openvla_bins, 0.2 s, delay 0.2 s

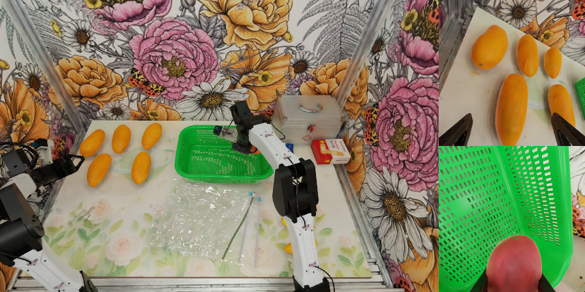R 91 -7 1012, 0 21 98, 34 -92 20, 43. L -532 63 939, 26 -27 93, 88 -34 -34, 89. Camera 878, 1 -65 -76

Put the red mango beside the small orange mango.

137 128 113 128 141 152 0 128 128 128 128 128 128 235
